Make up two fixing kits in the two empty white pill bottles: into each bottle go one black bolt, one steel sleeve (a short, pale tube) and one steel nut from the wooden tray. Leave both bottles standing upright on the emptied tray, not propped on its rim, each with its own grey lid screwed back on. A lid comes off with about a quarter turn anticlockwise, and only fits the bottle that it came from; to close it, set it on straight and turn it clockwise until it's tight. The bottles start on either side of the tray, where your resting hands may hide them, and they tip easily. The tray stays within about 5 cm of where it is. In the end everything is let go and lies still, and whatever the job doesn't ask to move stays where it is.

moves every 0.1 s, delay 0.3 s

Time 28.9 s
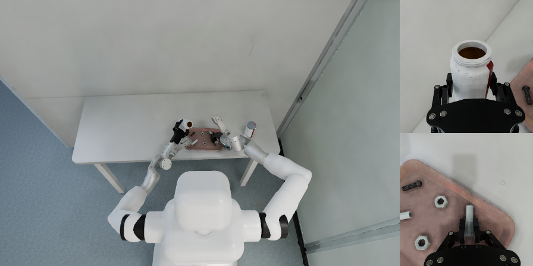C559 R529811433462571559584500554011e612741341 L489787437542496590567569471052e422780307

R489457497498496497490
R480450493496493495490
R469448490494490494490
R467451489493489493490
R466452490493488492490e473472524
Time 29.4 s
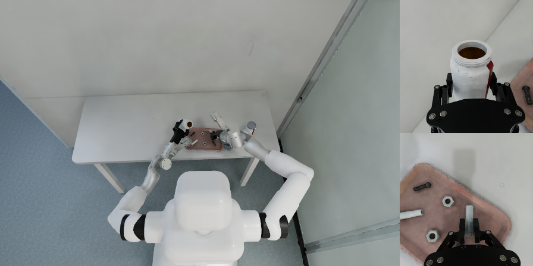C559 R527801431462575555582500557011e612737342 L489787437542496590567569471052e422780307

R468452490493489492490
R468457492493490493490
R470462495494490493490
R476482504497495497490e470463512
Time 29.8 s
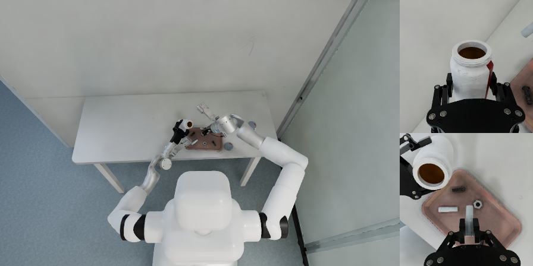C559 R513783424464585538572500570011e603726351 L489787437542496590567569471052e422780307

R487498514
R493508511
R494503505
R495503505e490483501
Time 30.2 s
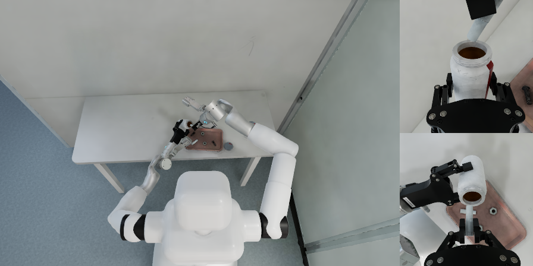C559 R502773424466590528564501577011e590713358 L489787437542496590567569471052e422780307

R494505506e488479501
R498503508
R498503506
R496503505
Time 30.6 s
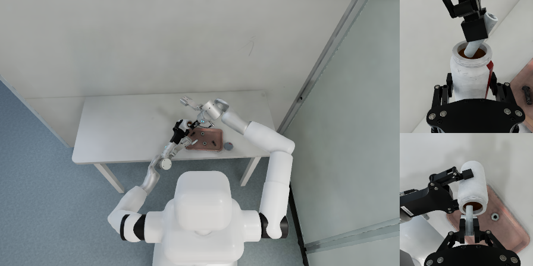C559 R498775425465589527564502577011e586710359 L489787437542496590567569471052e422780307

R495503505e488487501
R495504504e487484500
R501501505
R502500503
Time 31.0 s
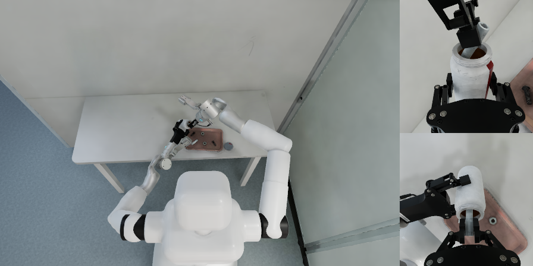C559 R497776427465590528564501577011e583708359 L489787437542496590567569471052e422780307

hold
hold
hold
hold
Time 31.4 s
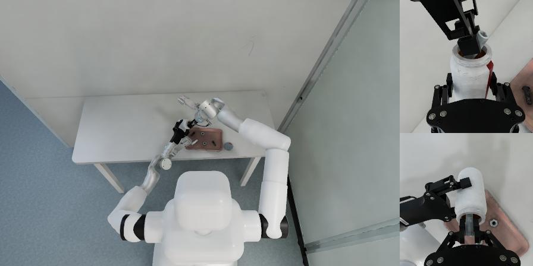C559 R496777428466590528564501577011e580704359 L489787437542496590567569471052e422780307

R500499500500500499514
R500499500500500499514
R500500500500500500511
Re497490498
R511496493500501501500e512484495
R523490488502502500500
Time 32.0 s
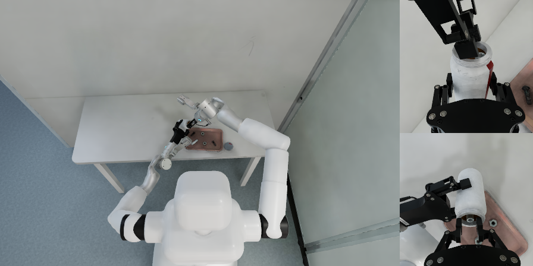C559 R496776429466590528564500577022e581703359 L489787437542496591567569471052e422780307

R527504489504504502500
R524519491505505504500
R524529489504505505500
R515521490502503503500
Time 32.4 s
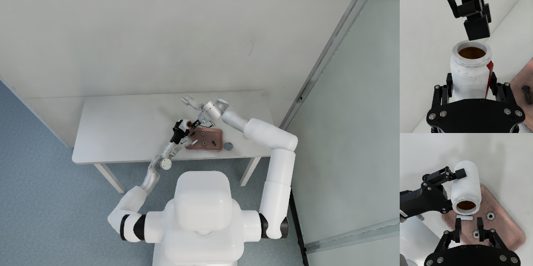C559 R502774426466588531566499575023e587700357 L489787437542497591567569471052e422780307

R516521491502504502500
R520524493504505504500
R526531490503506505500
R516522491501504503500
